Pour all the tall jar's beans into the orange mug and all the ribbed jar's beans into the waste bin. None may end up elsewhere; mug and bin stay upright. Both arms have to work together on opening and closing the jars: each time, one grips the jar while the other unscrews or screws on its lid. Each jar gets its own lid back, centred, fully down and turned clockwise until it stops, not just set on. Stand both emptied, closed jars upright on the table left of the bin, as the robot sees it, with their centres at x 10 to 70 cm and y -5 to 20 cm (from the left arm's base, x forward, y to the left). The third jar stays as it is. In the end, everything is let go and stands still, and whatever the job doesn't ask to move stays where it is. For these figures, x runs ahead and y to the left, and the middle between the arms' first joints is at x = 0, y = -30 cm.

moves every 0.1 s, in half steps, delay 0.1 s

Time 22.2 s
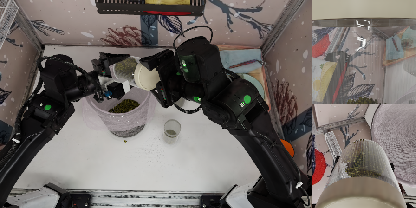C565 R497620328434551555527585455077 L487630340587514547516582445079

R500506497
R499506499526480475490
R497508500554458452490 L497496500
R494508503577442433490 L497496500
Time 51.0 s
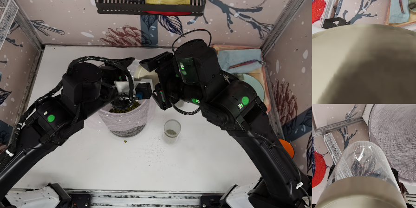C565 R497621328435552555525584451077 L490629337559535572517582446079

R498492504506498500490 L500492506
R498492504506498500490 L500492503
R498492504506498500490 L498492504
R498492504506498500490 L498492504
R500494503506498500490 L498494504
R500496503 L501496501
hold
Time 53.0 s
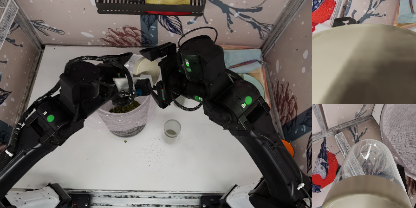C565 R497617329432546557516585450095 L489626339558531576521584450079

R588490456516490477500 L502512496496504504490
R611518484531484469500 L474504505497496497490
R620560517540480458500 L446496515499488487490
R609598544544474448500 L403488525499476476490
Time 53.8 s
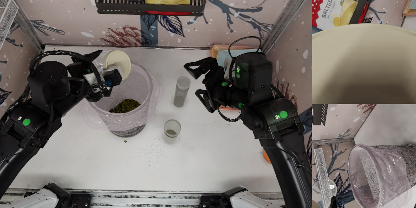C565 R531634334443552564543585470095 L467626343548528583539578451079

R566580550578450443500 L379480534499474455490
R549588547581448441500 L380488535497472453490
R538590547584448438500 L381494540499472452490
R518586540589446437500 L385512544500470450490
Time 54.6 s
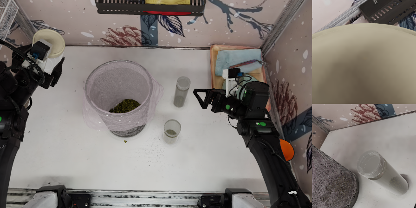C565 R547672345440539570577553536095 L424631357521518596583549473079

R496598531588456442500 L419588575503462451490
R496592525575464452500 L422590572506460456490
R498582521567470460500 L421588571509458459490
R497562514552478471500 L427592565511460462490
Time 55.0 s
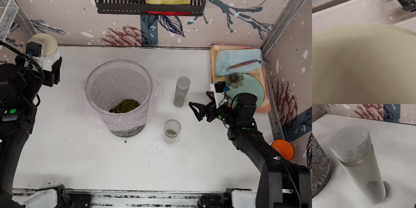C565 R546692348435533569576523561095 L413649368509521597595527485079

R500552508540484479500 L431596558511462465490
R500538506532488484500 L439602552511466471490
R500534503524492488500 L446604545514468476490
R499524499516494491500 L456608538515474481490
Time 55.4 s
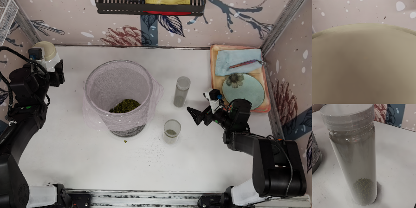C565 R546701350434528569574509567095 L405669377497524597599511500079

R499516496512494492500 L462610533515476486490
R500510494509494492500 L468610527516480488490
R499514493506494492500 L471606524516482491490
R500520492503494492500 L475586518519484494490
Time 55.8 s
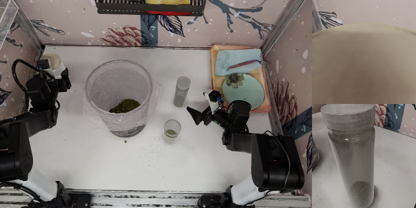C565 R546701351434524571574505568095 L402693382491527596600503509079

R500520492502494493500 L480568511519488496490
R500520492499496493500 L484536504518490499490
R500516494 L487518501517492501490
R499510496 L489508497514492501490
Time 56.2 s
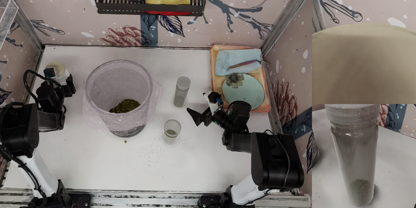C565 R546702350433525570572501569095 L400707385488525596599500512079

R499510496 L489512494510492502490
R500508497 L490512493506492500490
R499506499 L492512491503494500490
R500504500 L492510491503494500490
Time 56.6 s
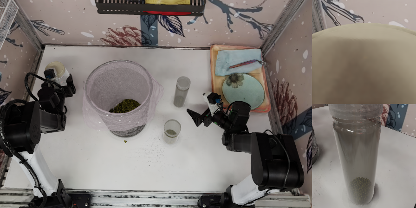C565 R546703350433526569572500569095 L400707385487521597599500513079

L492510491
L493512490
L493514490
L493514490
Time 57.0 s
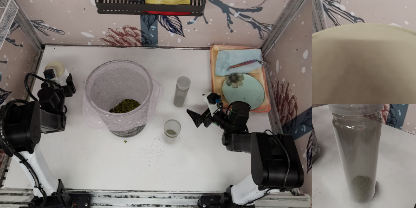C565 R546703349433527569572501569095 L399707385486519597599500514079

L495508494
L497502497
hold
hold
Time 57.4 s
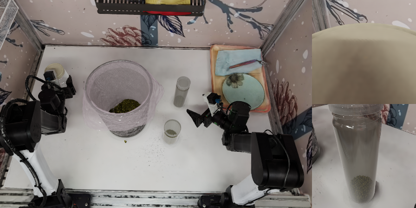C565 R546703349433527569572501569095 L399709384485519597599500516079

hold
hold
hold
R494500508508498503500 L500502500500500500518
R487502515514496506500 L500502500500500500518
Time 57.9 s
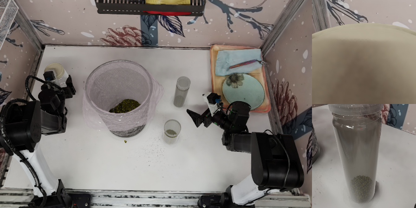C565 R546704349433527569572501569095 L399708384484519597599500516079

R475514523518492511500 L500502500500500500516
R469514529524490514500
R461510531526488514500 L501506499
R459504533526490514500 L501506499
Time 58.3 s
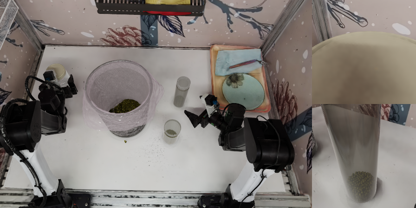C565 R544712352431523568571504571095 L399708384484518597599500516095

R461492534524492511500 L503504489
R461488534519494509500 L504502477
R464486531517496506500 L506496459
R466490529511500503500 L506482448
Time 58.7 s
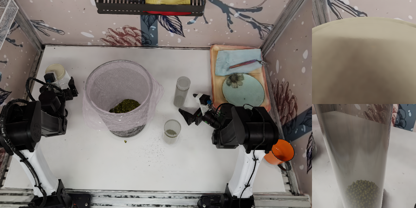C565 R538716357427515566567503574095 L399711382484521596599500516095

R469496529507502502500 L511452430507500502500
R471500530504504502500 L514424418513502502500
R475502529 L513388420515502502500
R476504525 L513368425514502503500
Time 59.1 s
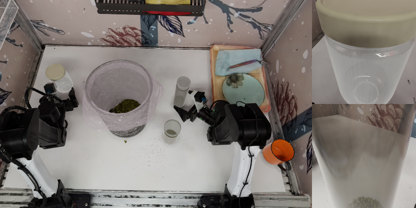C565 R533716361425513565566502575095 L401710368485525596599500516095

R485502516 L508370441511500503500
R492500512 L508394446
R498500507 L504458466492500500500
R500498506 L502508479483500497500
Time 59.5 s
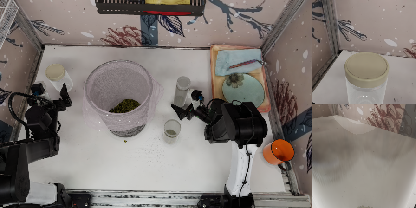C565 R531717363425513565566502575095 L403686359484511598599500516095

R498498504 L502534490482500498500
R498498504 L502528493485500498500
R498498504 L500514494492502500500
R497498503 L502508496
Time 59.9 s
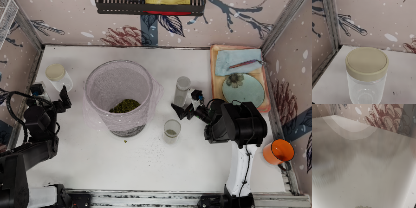C565 R531717363426513566567502574095 L403688358484518597599500516095

hold
L500494497
L500492497
L501490499
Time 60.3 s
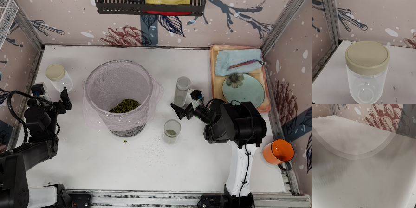C565 R531717363427512567568502574095 L403689357484520597599500516095

L500494500
hold
hold
hold
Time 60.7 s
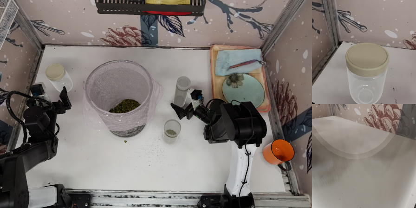C565 R531716364427512567568501574095 L403689357485520597599500516095

hold
R500500500500498500460
R500500500500498500460
R500500500500498500460
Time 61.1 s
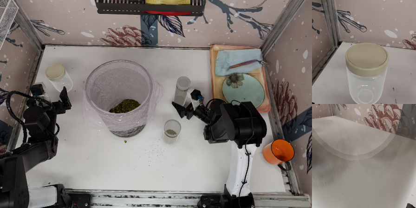C565 R531716364427512567568501574067 L403689357485520597599500516095

R500502497500498500460
R500502497500498500460
R500502497500498500460
R500502497500498500460
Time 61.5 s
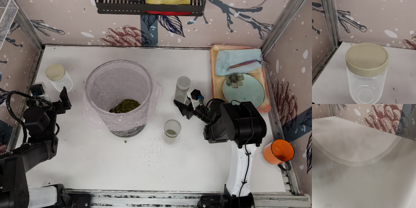C565 R531716364427512567568501574054 L403689357485520597599500516095

hold
hold
R503486497 L509472492500506506500
R504468496 L516448482501514513500
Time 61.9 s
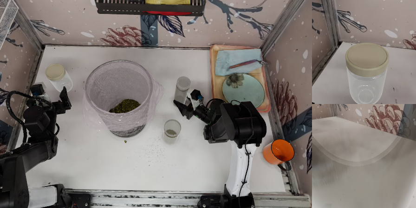C565 R531716363426511566567501574054 L403688357485520597599500515095

R506436495 L525410468501526521500
R509404492500502497490 L533394462498536527500
R512366492507502493490 L540390458492544532500
R514350495510502490490 L548396458485548533500
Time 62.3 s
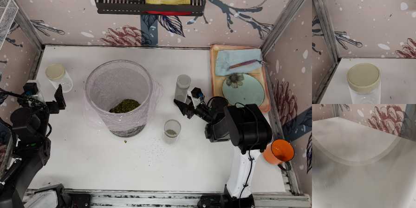C565 R531709362425513565566502575054 L405670352493511599599511506095

R516352491509502483490 L557414455479550533500
R516362488505502479490 L561426454476550533500
R510366485507500472490 L571432450476552533500
R506366480508498468490 L578432446478554535500
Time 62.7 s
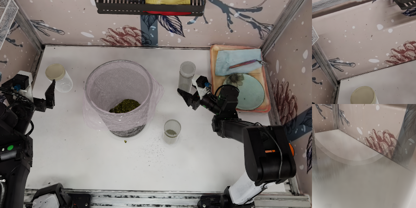C565 R532684361426512566566493575054 L410648345511510599594530486095

R498380469513494458490 L595436444480554538500
R490390457515492448490 L604440441482554539500
R482404446519488438490 L618454442482554539500
R470414435524484432490 L625462444482554539500
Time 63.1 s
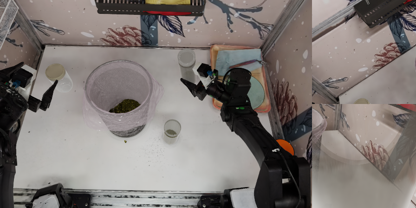C565 R531662359426519565560473576054 L423630338532516593580549464095

R464426427527480426490 L629482451480550538500
R466436422530480420490 L626494454480544538500
R474446425528482425490 L623502459483538538500
R484452430528484430490 L617502465486532541500
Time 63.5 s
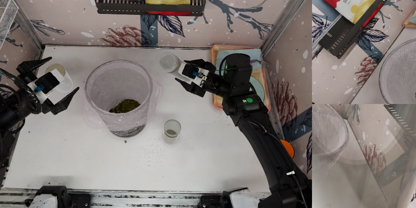C565 R523647351427533559537446576054 L447621330556525579554561442095

R495462442522488441490 L613500469489528541500
R502468449520490451490 L611496470491526541500
R508480465514496465490 L607496471493526542500
R511490476509500478490 L609498473494526544500
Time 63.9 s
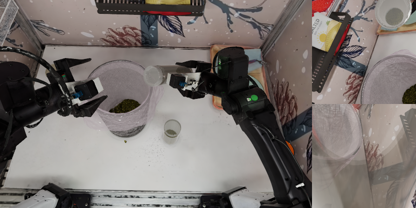C565 R519641344431545557514431572054 L470616323567537564527568432095

R513494485506502486490 L593502476494522541500
R510486488507502493490 L577510477494518538500
R507480490509502495490 L549518482492512532500
R506476492509502497490 L535520484492510527500
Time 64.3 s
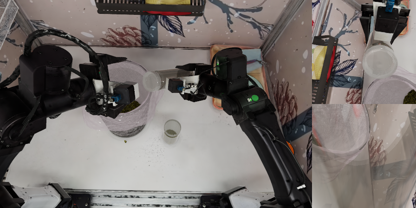C565 R520643342434550556509431572054 L487611320570547553505572430095

R505476490509502497490 L512524489492504521500
R503476492508500500490 L503524492492500515500
R503480492507500502490 L496524493494498511500
R502488496 L499518496494500508500
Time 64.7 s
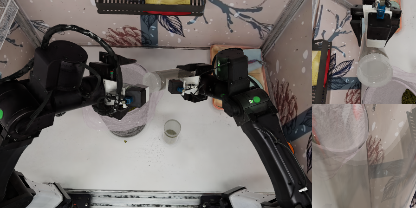C565 R520641341435550558508429570054 L490612318568553551498571429095

R500496500 L500514497496500507500
R498500504 L502514496494500505500
R498502504 L503510497
R498502504 L503508500
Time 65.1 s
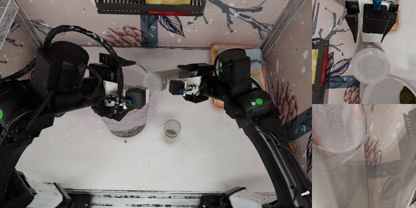C565 R521640341435549558508428569054 L490613318567555550496570429095

R498502504 L503504500
R498502504
R498502504
R498502504
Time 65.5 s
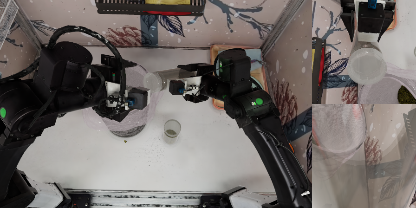C565 R521640341435549559508428569054 L490614318566556549495569428095

hold
hold
R500502503
R500504503
hold
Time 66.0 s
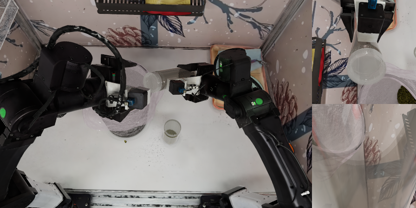C565 R521640341435548559508428569054 L490614318566556549496569428095

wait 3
L508502506501500499500
L519506512504498499500
L533514518
L544524524
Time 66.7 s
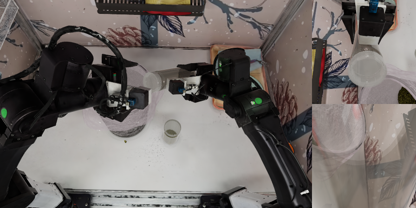C565 R520640341435549559508428569054 L492614318567556550496569428095

L543526528
L540528531
L534526528
L532522528
